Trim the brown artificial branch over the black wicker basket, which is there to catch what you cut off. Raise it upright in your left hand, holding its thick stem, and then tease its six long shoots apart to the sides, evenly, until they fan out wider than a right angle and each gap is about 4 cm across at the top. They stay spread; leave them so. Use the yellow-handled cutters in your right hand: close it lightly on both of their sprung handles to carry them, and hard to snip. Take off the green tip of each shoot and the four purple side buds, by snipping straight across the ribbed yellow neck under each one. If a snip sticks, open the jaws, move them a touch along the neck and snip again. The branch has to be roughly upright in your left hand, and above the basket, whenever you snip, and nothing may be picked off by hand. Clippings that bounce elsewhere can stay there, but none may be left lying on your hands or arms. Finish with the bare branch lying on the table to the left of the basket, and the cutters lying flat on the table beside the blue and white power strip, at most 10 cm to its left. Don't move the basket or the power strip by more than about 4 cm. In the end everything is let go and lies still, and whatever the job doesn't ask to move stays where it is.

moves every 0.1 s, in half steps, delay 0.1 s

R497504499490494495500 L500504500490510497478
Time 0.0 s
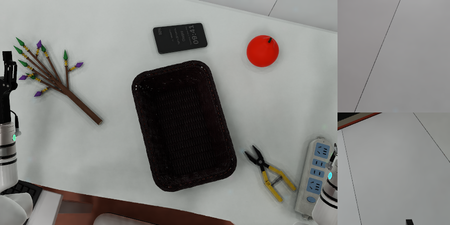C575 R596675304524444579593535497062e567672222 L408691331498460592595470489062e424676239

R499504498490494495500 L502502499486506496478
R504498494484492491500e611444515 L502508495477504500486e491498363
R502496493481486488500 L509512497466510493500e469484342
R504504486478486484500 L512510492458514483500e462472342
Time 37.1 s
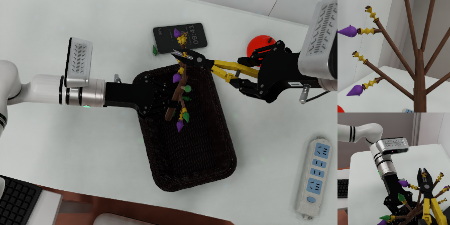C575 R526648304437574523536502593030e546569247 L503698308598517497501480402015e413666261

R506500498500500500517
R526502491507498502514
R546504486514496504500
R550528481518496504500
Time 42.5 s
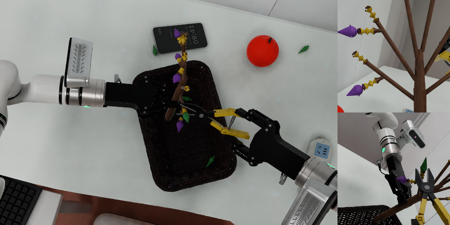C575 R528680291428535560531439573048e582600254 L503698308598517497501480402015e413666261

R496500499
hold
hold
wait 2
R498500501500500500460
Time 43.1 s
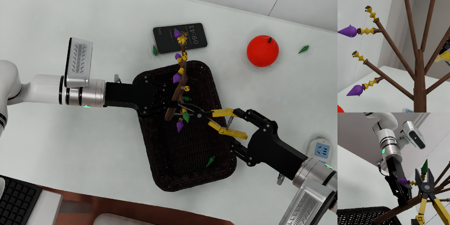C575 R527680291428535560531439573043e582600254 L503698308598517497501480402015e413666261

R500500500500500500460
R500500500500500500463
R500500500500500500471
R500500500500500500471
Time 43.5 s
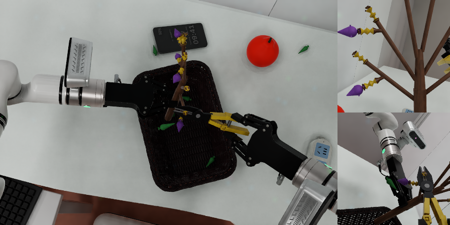C575 R527680291428535560531439573030e582600254 L503698308598517497501480402015e413666261

R500500500500500500471
hold
hold
hold
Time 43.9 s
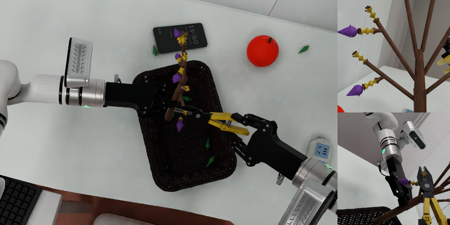C575 R527680291428535560531439573030e582600254 L503698308598517497501480402015e413666261

hold
hold
hold
hold
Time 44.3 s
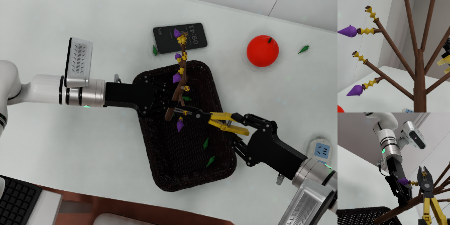C575 R527680291428535560531439573030e582600254 L503698308598517497501480402015e413666261

R504500499500500500517
R506502498500500500517
R524510490506500498513 L501500496502502499490
R542516481510502499500 L500500494504506501490
R538532506516504497500 L500500487508510499490
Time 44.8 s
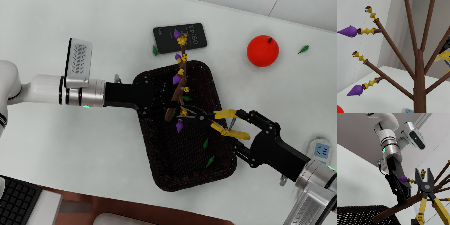C575 R531681290428533561530435570048e584604253 L503698307598517496499481402015e414665262

R525540536521504495500 L499498485512512498490
R513538549522504497500 L499498484512512498490
R508536548522504497500 L499498485512512498490
R504530549523504494500 L499498484512512498490
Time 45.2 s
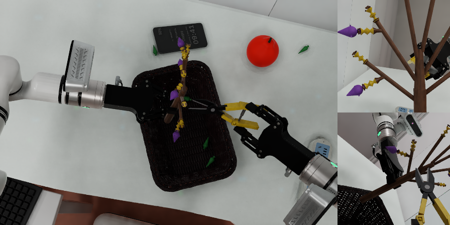C575 R535689300431523569528421555048e586617253 L502698303598517488489491401015e415663265

R502526550523504494500 L499498484512514498490
R498518549521504495500 L497498484510512499490
R495512542517504494500 L500496487508510499490
R495510534513502495500 L499500490508508499490
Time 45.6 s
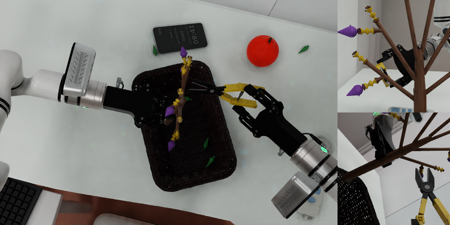C575 R534691309434516573526414543048e585625253 L502698300597517482482498402015e416662268

R498506518506502498500 L501500496504506501490
R491502505
R484498503500500500500
R480494505
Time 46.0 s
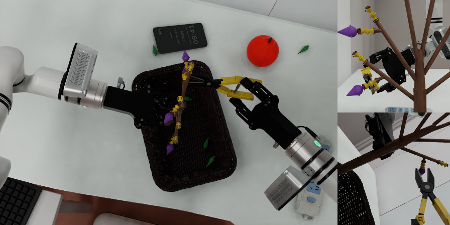C575 R532691312434515574526412540048e584627254 L502698300596518480480500402015e417661269

R484496503
R486498503499498498500
R488498502
R488496502
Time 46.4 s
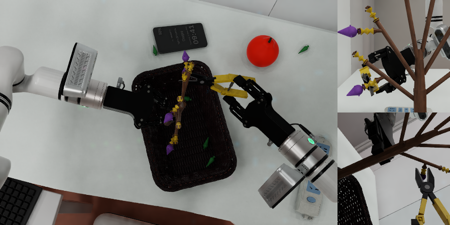C575 R529691312433515573524412540048e582626255 L502698300596518480480500402015e417661269

R488496502502500499500
R492498503
hold
hold
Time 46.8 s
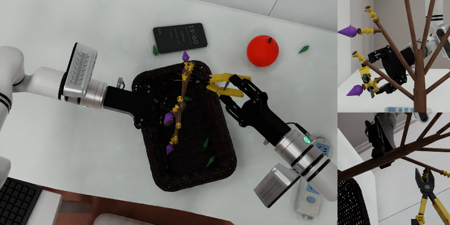C575 R528690312433515573524411540048e582625255 L502698300596518480479500402015e417661269

hold
hold
R500500500500500500460
R500500500500500500460
R500500500500500500463
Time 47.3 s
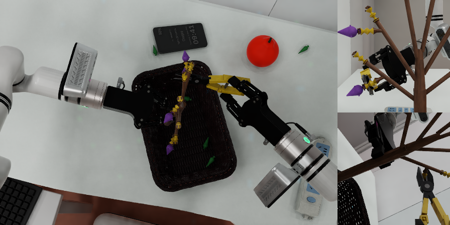C575 R528690312433515573524411540031e582625255 L502698300596518480480500402015e417661269

R500500500500500500471
R500500500500500500471
R500500500500500500471
hold
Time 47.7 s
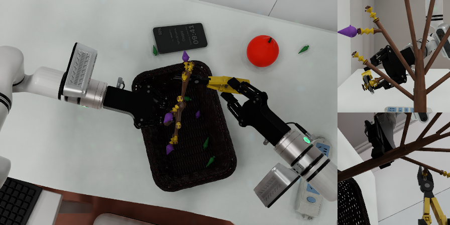C575 R528690312433515573524411540030e582625255 L502698300596518480480500402015e417661269

hold
hold
hold
R503502501500500500517
R506502500500500500517
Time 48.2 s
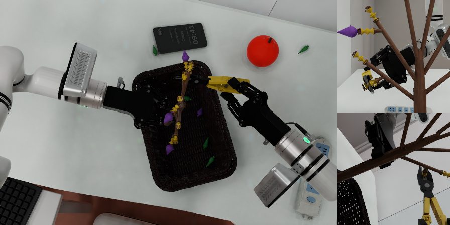C575 R528690313433515573524411540032e582626255 L502698300596518480480500402015e417661269

R534508501504498501514
R561516500510496499500
R568488502518494496500
R560450503522490497500
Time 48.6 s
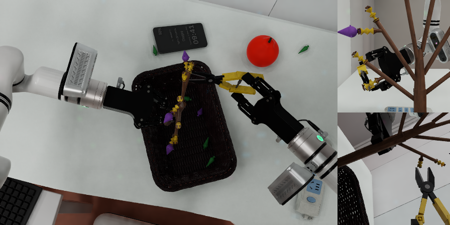C575 R537690313431510572522409534049e584628253 L502698300596518480480500402015e417661269

R515418520527490497500
R468412530526490495500
R450438519516490499500
R468474507508496499500
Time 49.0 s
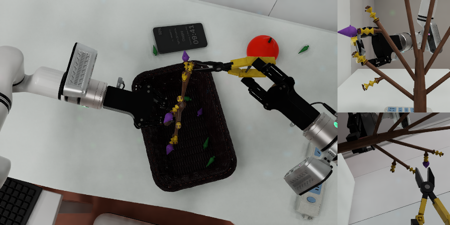C575 R534675318426500568518404520049e585625253 L502698300596518480480500402015e417661269

R478496499
R480496498
R485496499
R487498500502498499500
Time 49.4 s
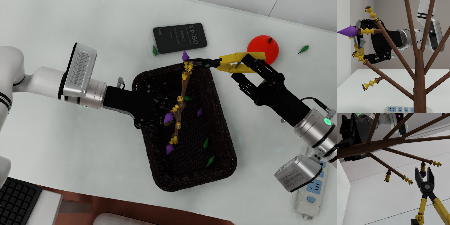C575 R531674317426499567518404519049e583623255 L502698300596518480479500402015e417661269

R487498500
R487496500
R487496500
R494498500
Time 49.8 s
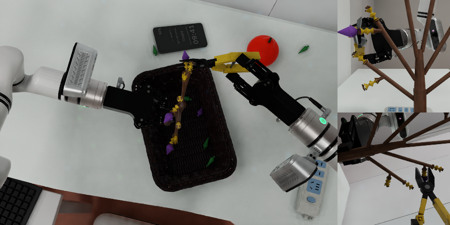C575 R528673317426499567518403518049e582623255 L502698300596518480479500402015e417661269

hold
hold
hold
R500500500502500499460
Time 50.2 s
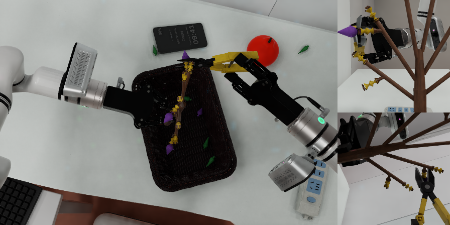C575 R528673317426499567518403518049e582623255 L502698300596518480479500402015e417661269

R500500500502500499460
R500500500500500500462
R500500500500500500471
R500500500500500500471
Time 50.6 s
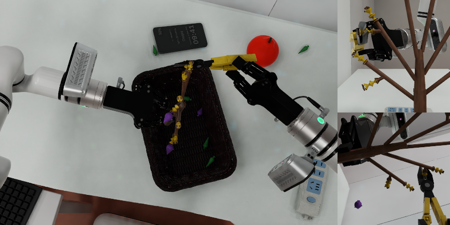C575 R528673317426499567517403518030e582623255 L502698300596518480480500402015e417661269

R500500500500500500471
hold
hold
hold
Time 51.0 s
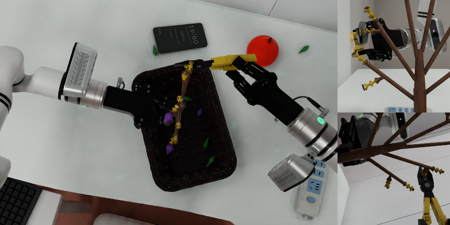C575 R528673317426499567517403518030e582623255 L502698300596518480480500402015e417661269

hold
hold
hold
R504500501500500500517
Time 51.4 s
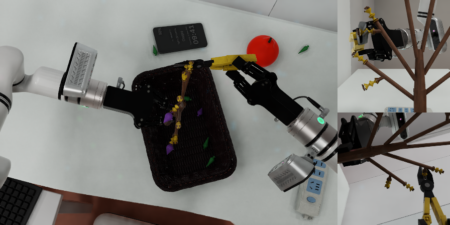C575 R528673317426499567517403518030e582623255 L502698300596518480480500402015e417661269

R506502500500500500517
R535508509504502499513 L499500503498496501490
R559514518505502496500 L500498506496492499490
R558516514504502494500 L498502507496490499490
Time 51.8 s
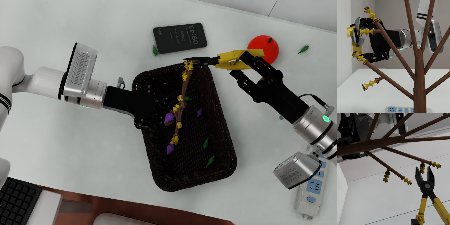C575 R536674320426498568516403515048e584626254 L502698300597518482482498402015e415663266

R519520481508504493500 L499500511493484498490
R487528451514506491500 L499498515489478499490
R483530438514506493500 L498500518487474500490
R489524438515506495500 L498500518487474500490
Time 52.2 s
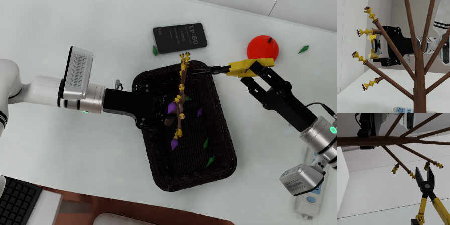C575 R535678313428496570510401505048e586631251 L502697303598517493494492400015e413666259

R497520437515506495500 L497502516487474500490
R502518434515506495500 L497500516487476500490
R511514435515506495500 L497502516487476500490
R513512440514504497500 L499500515489478499490
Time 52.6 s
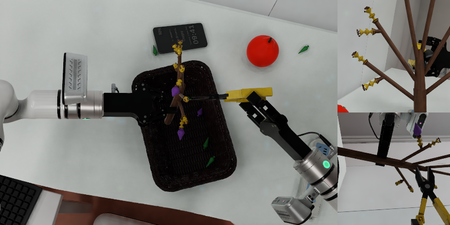C575 R536681300431490572506401491048e587637247 L502698306598517508511483402015e411670250

R512510460510502499500 L499500511492484501490
R488506479506502498500 L498498507496492499490
R473502490
R469498496501502502500
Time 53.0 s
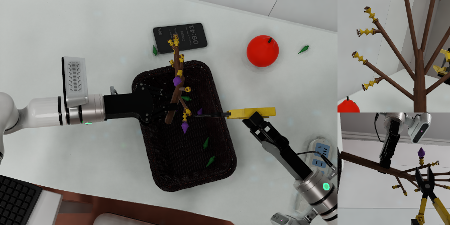C575 R535682295432487573504401486048e588642244 L502698307597518514517480404015e410671245

R475498500
R478500499502502499500 Le486494503
R483500500e502502495 Le484494503
R484500497e504502494
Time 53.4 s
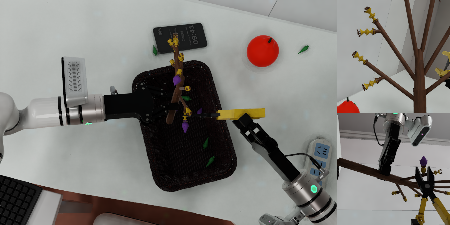C575 R530682295434486573504401484048e587642244 L502698307597517514518479404015e410671245

R490502495
R489502498502502499500
R489500498
R493502498
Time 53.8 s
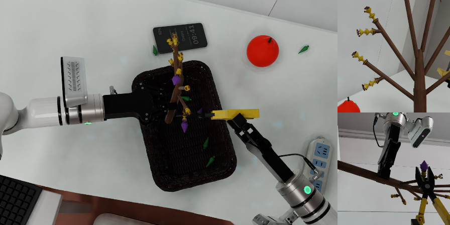C575 R528682294434485574503401484048e587643244 L502698307597517514518479404015e409671245

hold
hold
hold
R498502501500500500460
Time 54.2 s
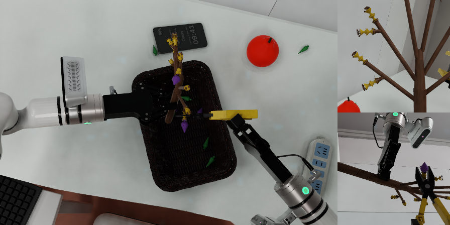C575 R528682294434485574504401484048e587643244 L502698307597517514518479404015e409670245

R498500501500500500460
R499500498500500500463
R499500498500500500471
R499500498500500500471
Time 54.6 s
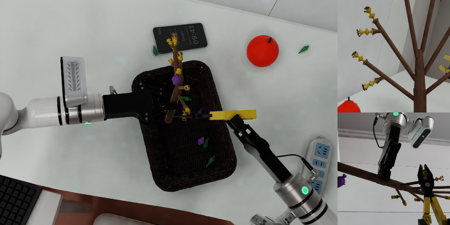C575 R528682294434485574504401484030e587643244 L502698307597517514518479404015e409670245

R499500498500500500471
hold
hold
hold
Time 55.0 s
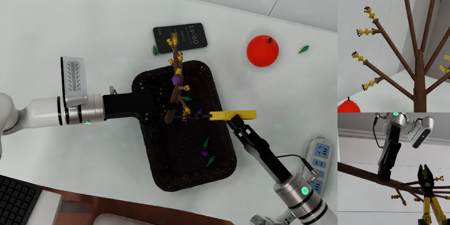C575 R528682294434485574504401484031e587643244 L502698307597517514518479404015e409670245

hold
R503500501500500500517
R506500500500500500517
R535502503497500499514 L499500503503498501490
R565506505494502500500 L498500505505496502490
R570506508496504499500 L498502505505496502490
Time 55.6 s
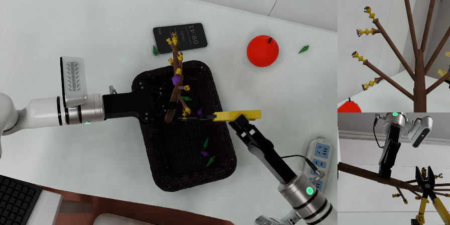C575 R535683294434487574505401487049e589640243 L502698308597518516520482404015e409671244

R551480518493506498500 L496502508509494501490
R539456533487508498500 L496502512511492502490
R529454534491506499500 L496500512509494501490e492498490
R510448528491506499500 L494498513511494502490e490498491
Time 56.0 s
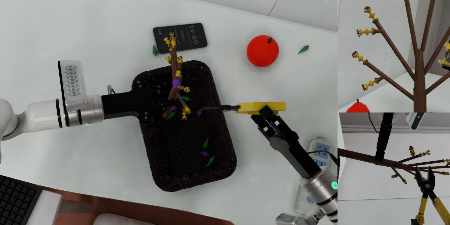C575 R542677299437492577504400493049e592631244 L501698310596518521523488403015e408671242

R494440525487506498500 L490500514512490504490
R493444523491504499500 L493502511510492503490
R484448514493504498500 L496502508507494502490
R468450507491504499500 L497500510509494501490
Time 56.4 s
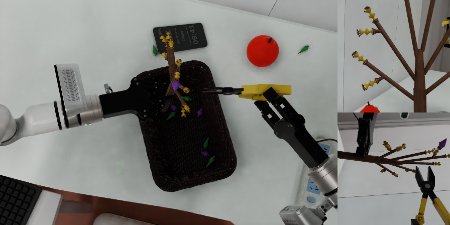C575 R539667301440499580504400502049e592617248 L500698312595518527528495404015e408671239

R466444505491504499500 L495500510509494501490
R477458506493504498500 L496500508507494502490
R475476507496504499500 L498500505e489496498
R474492505 Le486494503
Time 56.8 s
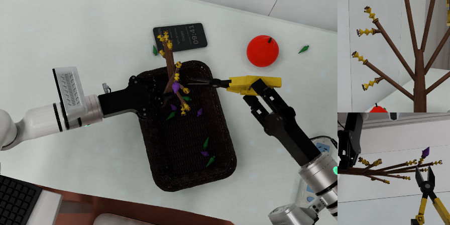C575 R532659302442503581504400507049e590607250 L499698313594517531531500405015e408672238

R473496503497502499500
R478500503
R480498505
R484500503497500499500
